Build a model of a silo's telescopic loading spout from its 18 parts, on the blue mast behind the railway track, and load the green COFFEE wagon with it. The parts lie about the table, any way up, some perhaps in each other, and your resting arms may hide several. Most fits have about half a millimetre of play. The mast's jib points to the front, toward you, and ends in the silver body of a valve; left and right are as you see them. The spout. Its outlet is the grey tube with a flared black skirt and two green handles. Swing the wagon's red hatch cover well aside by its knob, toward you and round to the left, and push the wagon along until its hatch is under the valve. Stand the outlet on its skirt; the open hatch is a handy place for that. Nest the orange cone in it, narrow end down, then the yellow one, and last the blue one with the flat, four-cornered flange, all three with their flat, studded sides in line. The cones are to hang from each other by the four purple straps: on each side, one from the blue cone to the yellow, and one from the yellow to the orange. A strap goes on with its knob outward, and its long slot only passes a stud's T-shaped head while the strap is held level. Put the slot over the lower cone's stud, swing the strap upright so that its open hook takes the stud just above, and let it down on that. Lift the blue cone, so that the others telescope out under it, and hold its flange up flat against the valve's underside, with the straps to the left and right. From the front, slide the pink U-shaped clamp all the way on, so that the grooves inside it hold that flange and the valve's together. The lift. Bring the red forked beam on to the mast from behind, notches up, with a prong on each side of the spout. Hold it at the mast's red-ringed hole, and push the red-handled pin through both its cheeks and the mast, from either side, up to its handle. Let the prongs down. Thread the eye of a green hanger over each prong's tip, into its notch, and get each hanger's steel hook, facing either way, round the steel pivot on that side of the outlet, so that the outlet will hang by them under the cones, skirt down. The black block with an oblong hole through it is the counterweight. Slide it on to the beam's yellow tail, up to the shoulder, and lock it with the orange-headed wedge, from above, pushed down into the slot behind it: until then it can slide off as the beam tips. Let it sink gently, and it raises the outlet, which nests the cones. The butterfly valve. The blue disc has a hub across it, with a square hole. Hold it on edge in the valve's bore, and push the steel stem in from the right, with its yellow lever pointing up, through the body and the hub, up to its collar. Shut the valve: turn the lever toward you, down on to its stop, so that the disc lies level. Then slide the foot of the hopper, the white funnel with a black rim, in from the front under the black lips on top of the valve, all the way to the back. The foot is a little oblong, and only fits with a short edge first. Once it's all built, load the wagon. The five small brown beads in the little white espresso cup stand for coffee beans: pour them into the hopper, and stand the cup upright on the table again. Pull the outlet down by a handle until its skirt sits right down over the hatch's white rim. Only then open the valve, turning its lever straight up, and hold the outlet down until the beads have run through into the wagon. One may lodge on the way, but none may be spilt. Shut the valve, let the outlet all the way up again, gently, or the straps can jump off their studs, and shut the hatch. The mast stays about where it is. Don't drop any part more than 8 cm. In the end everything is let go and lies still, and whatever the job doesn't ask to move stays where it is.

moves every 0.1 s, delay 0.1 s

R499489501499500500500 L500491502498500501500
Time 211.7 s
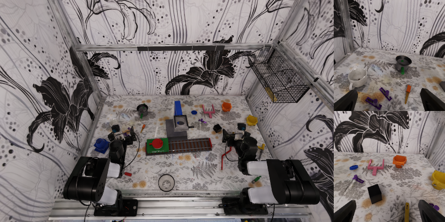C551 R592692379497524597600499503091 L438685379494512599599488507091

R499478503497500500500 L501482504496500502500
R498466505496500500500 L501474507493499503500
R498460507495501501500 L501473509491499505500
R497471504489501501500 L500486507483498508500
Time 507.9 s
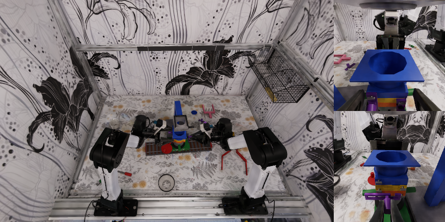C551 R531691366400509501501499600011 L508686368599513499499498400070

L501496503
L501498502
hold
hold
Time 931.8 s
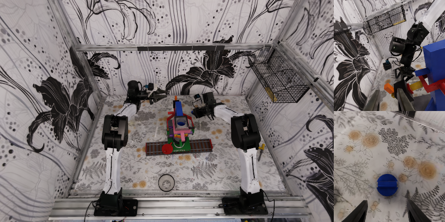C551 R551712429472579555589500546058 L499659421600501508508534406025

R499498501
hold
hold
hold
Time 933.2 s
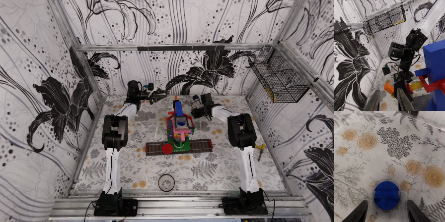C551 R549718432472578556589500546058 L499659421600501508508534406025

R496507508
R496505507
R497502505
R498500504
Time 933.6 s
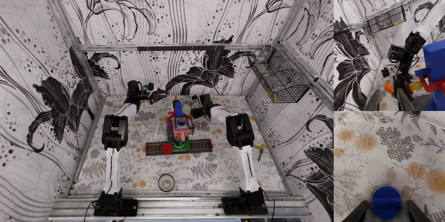C551 R548720434472578555589500546058 L499659421600501508508534406025

R498498503
R499498503
R498498503
R498498503
R499499503
R499499502
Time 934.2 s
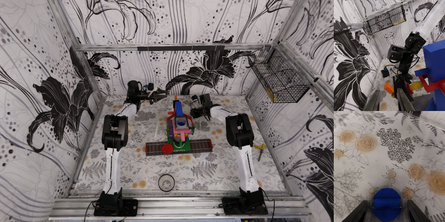C551 R548720434471578556589500546058 L499659421600501508508534406025

hold
hold
hold
hold
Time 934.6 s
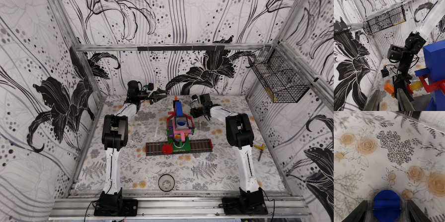C551 R548719435471577557589500546058 L499659421600501508508534406025

R500501500500499500460
R500501500500500500460
R500501500501500500460
R501501500500500500463
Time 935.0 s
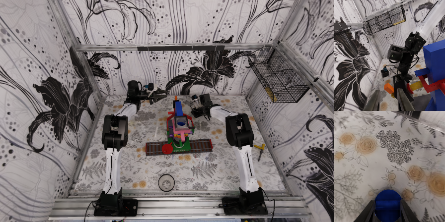C551 R548720435471577557589500546037 L499659421600501508508534406025

R500501499500500500463
R500501499500500500463
R501492499
R501484498
R501470498
R501457498
R501457499
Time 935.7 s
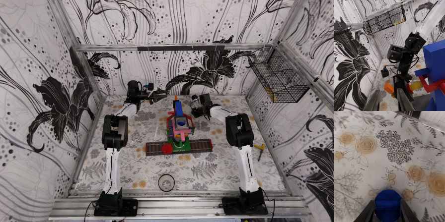C551 R548719435471578556589500546037 L499659421600501508508534406025

R500459500
R500464500503500501490
R500468500503500501490
R500468501504500501490
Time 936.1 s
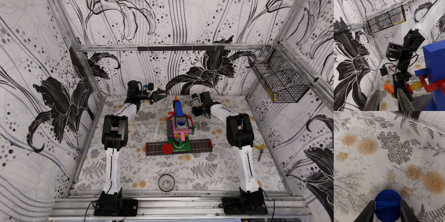C551 R548717434472579554589500546037 L499659421600501508508534406025

R500467502504500501490
R499469503505500501490
R499477503504500501490
R500490502
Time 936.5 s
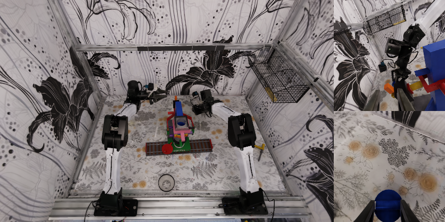C551 R548710434471577556589500546037 L499659421600501508508534406025

R500503500
R500509499
R501509499
R500508499
R500508499
R500508499
R500508499
R500507499
R500507499
R500507499
R498492497502498501490
R496477494506497501490
R493462492510495502490
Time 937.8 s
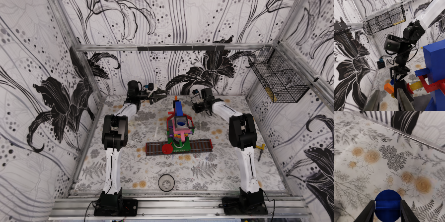C551 R548707435471576558589499546038 L499659421600501508508534406025

R493460493510495502490
R491442493518493505490
R490434490524491507490
R492444489521492506490
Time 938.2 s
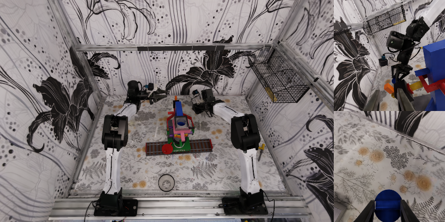C551 R547703431469573560588498548038 L499659421600501508508534406025

R490442488525491507490
R488440485529491508490
R490451484524492506490
R489445483526492506490
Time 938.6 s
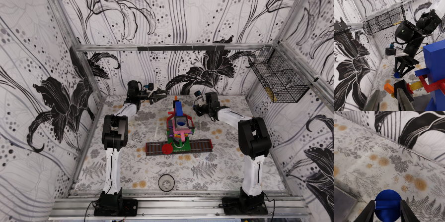C551 R546695424462562569585494553038 L499659421600501508508534406025

R489439482529492507490
R492446480526493506490
R492442477527494506490
R491439476529494506490
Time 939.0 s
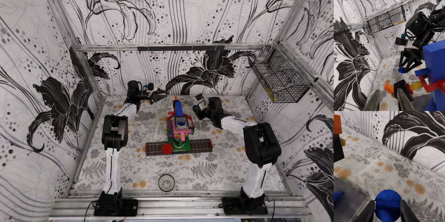C551 R544688418456548576582488555038 L499659421600501508508534406025

R493445474527495505490
R492443472528495505490
R493441470529496506490
R495444469528497505490
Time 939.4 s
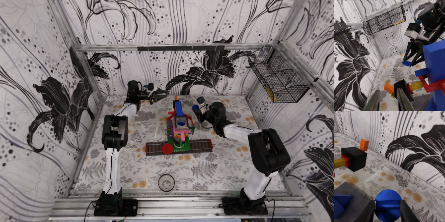C551 R542679410451532581580481556038 L499659421600501508508534406025

R495438462530498506490 L516487489492500500500
R495433457533500507490 L530473477484501501500
R495429449535502509490 L540461465476501502496
R496425447536503511490 L547453457473501503500
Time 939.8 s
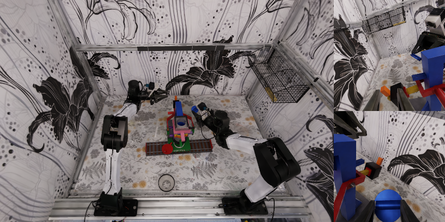C551 R538669398446512583579472555038 L502656418600502508507526404025

R501424445536506513490 L541458453471499504495
R507439462528506511490 L522481472475497504500
R510441460527508512490 L517491473473496506500
R514447462523509513490 L510499478473495507500
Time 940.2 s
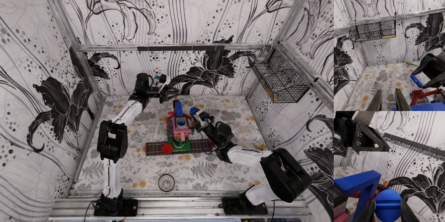C551 R534654384446485583582466547038 L515637401600505502502510401020

R513451455522508513490 L511499471472496508500
R516450454521508515490 L512491464475497507500
R518460468516508512490 L510493472482498505500
R518471480511507509490 L507496472482497506500
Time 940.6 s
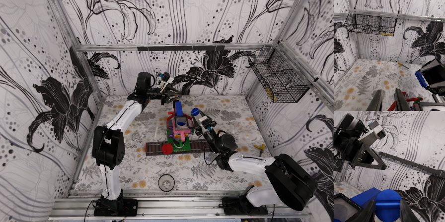C551 R533643372452466581586467538038 L518634393599512504506489401020

R517481491507506505490 L507500470480497507500
R514489494505504503490 L507502467479496508500
R511491493504503502490 L505501474483497507500
R510492493504503502490 L510503477486498506500
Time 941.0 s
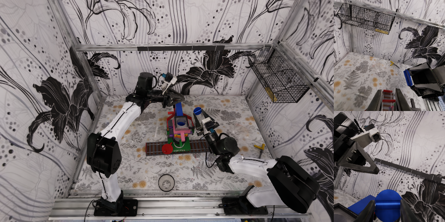C551 R535639370456460581589469533038 L519630383598517504509475404020

R508493495503502502490 L512507484488498505500
R505494497502501502490 L514509487489497505500
R502498499 L513508488491498504500
L510505490493498503500
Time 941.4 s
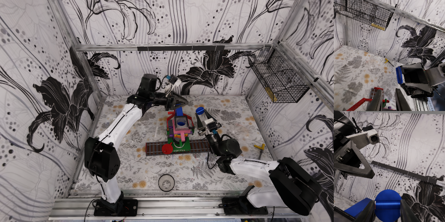C551 R537637369458457580590470531038 L523630377598522503510466407020

L508504492494498503500
L508504493495498503500
L508504493495498502500
L508503493496499502500
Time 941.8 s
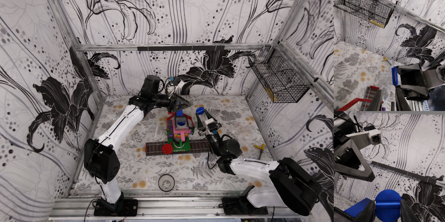C551 R537637369459457580590470531038 L525631374597524503512462408020

L507502493496499502500
L505502496497499501500
L504501497
L502501499
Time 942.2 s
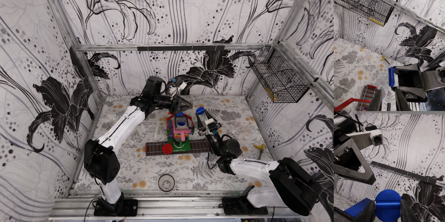C551 R537637369459457580590470531038 L527631372597525503513459410020

L502501499
L503501499
L503501499
L502501499
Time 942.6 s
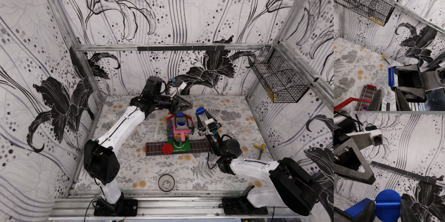C551 R537637369459457580590470531038 L527631372597526503514458410019

hold
hold
L501498501
L501498500
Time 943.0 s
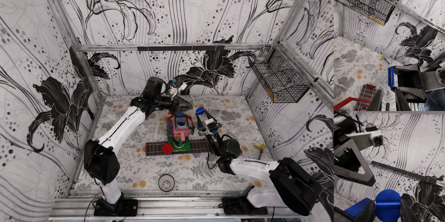C551 R537637369459457580590470531038 L527632372597526503514458411019

hold
hold
hold
hold
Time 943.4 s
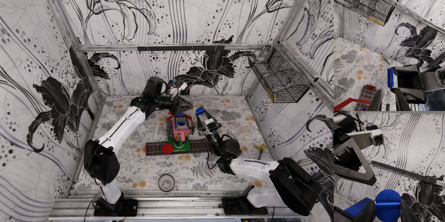C551 R537637369458457580590470531038 L527632372597526503514458410019

L507500500501499501500
L513501500501499502500
L514500500
L514500502500499502500
L512502506499498502500
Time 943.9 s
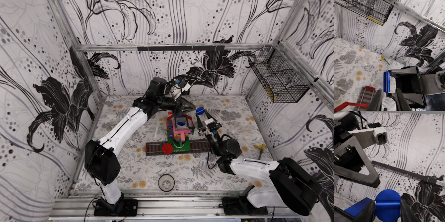C551 R537637369458457580590470531038 L531631370596526503514460409019

L512506507498498502500
L509511508497498503500
L510513509497498503500
L510513510497499502500
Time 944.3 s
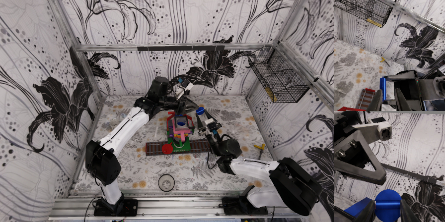C551 R537637369458457580590470531038 L533629370596527505515461409019

L510511509497499502500
L510510508
L509509508
L507508508
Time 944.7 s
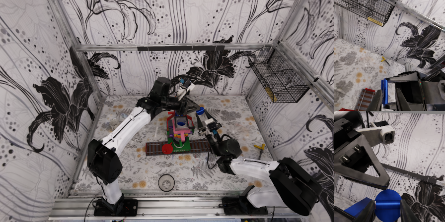C551 R537637369458457580590470531038 L535631370596528505516460410019

L506508508
L505507509
L505507508
L505507508
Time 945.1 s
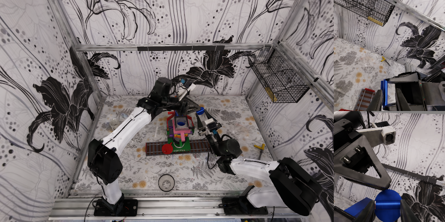C551 R537637369458457580590470531038 L535631370596528505516460410019

L503507506
L502505504
hold
L500498500
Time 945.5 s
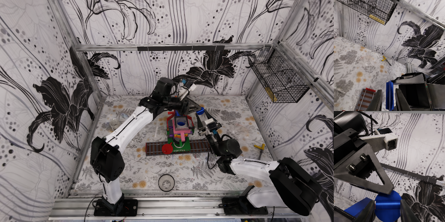C551 R537637369458457580590470531038 L536633372596529505517459410019

hold
hold
hold
hold
L500500500500500500486
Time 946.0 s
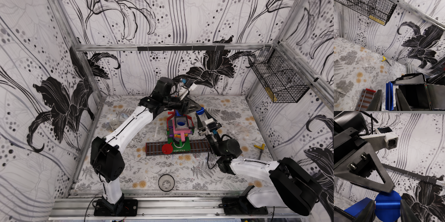C551 R537637369458457580590470531038 L536633372596528505517459410019

L500500500500500500486
L500500500500500500494
hold
hold
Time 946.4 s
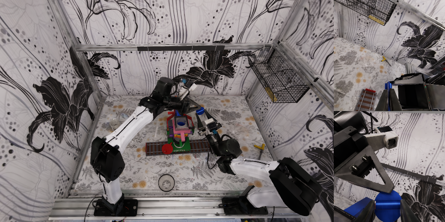C551 R537637369459457580590470530038 L537633372596528505516459410004

hold
L500500500500500500496
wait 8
R500499500501500500514
R500499500501500500514
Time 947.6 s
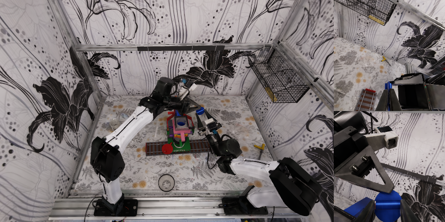C551 R537637369459457580590470530038 L537633372596528505516459410003

R500499499501500500513
hold
R499503501
R499503501
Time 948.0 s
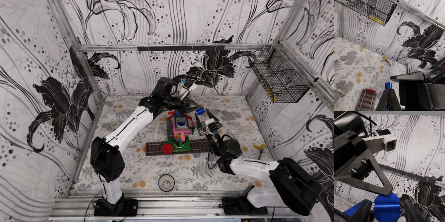C551 R538636368459456580591471530050 L537633372596528505517459410003

R503507494
R505509488
R506508488
R507502486
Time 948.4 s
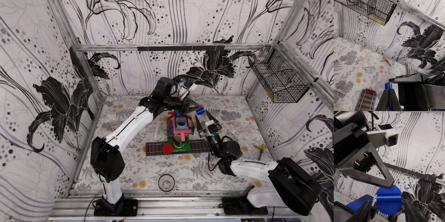C551 R538640368458458581590470531050 L537633372596528505517459410003

R507497485
R507499484
R506499486
R506499488
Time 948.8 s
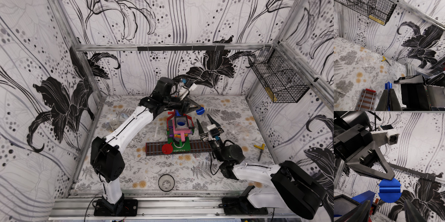C551 R540642364457458580590469532050 L537633372596528505517459410003

R506499489
R507499489
R506499489
R505498492
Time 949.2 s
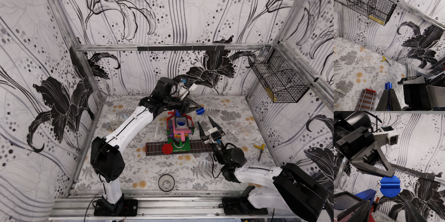C551 R541643361457458580590469532050 L537633372596528505517459410003

R504498495
R503497496
R503498497
R502498497
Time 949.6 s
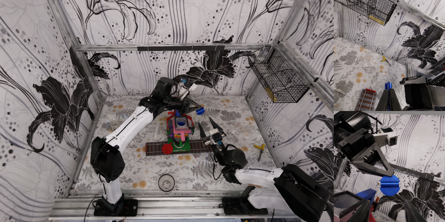C551 R541643360457457580590469531050 L537633372596528505517459410003

R502498497
R502498497
R502498498
hold
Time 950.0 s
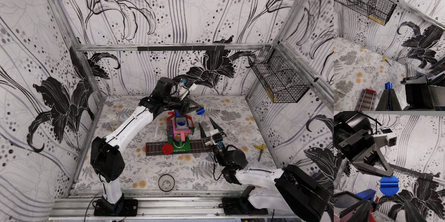C551 R542642360458457580590470531050 L537633372596528505517459410003

hold
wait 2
R501508507494502494500
R502516513489504488500
R506525519484506483500
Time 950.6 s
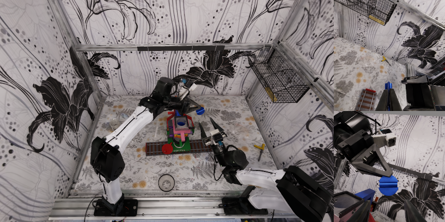C551 R542642360458458581590469531050 L537633372596528505517459410003

R508532523481507480500
R509538525479507478495
R510540523478506478495
R514541521478506478495
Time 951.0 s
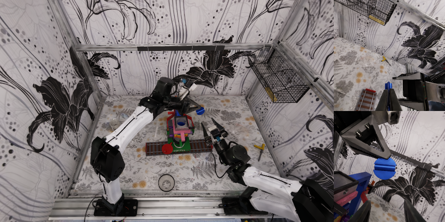C551 R546649364460478589586459529047 L537633372596528505517459410003

R517540518478506479500
R520539515478506479500
R522538513478506480500
R524536511478506481500
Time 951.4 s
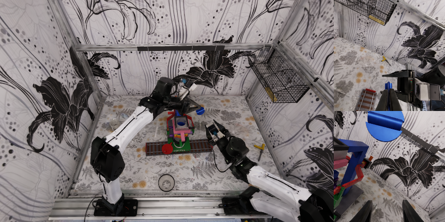C551 R553661369466504594580448531044 L537633372596528505517459410003

R527536509478506482500
R529533507478506483494
R531532506478506483494
R532530504478506484495
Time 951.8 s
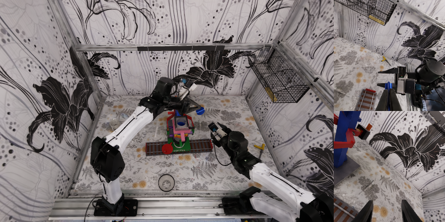C551 R563671372478529593573441535041 L537633372596528505517459410003

R532530504477505484500
R534530502476505485500
R534528501476505485500
R535526499476505486500
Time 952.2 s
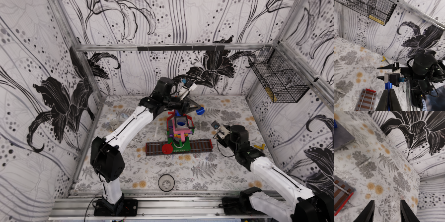C551 R575680373492550586566438542038 L537633372596528505517459410003

R536525498476505487500
R538524498475505487495
R539523497475504488495
R539521497474503488495
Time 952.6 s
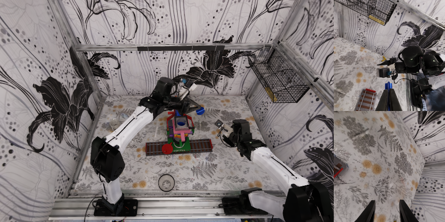C551 R586687373506569572561440552035 L537633372596528505517459410003

R539520495474503489500
R539520495473502490500
R541520493473502490500
R543521492472502491500
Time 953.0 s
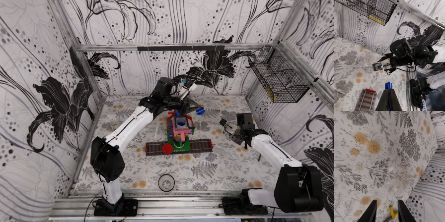C551 R599693374518583553558447562031 L537633372596528505517459410003

R543520491471501491500
R543521490471500493500
R543521488470500494500
R531516487477499496500
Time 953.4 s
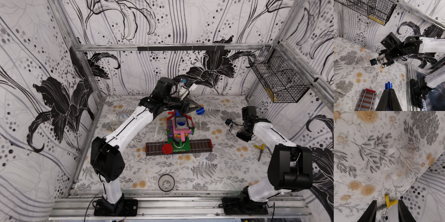C551 R612698374526591531556459572031 L537633372596528505517459410003

R528516486477498497500
R527515485478498498500
R527515488479499499500
R526516485481499499500
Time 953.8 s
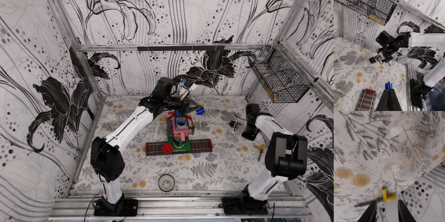C551 R622703374530594514554471579031 L537633372596528505517459410003

R520514483482499500500
R515511484484499501500
R513510486486499501500
R511508486488500502500
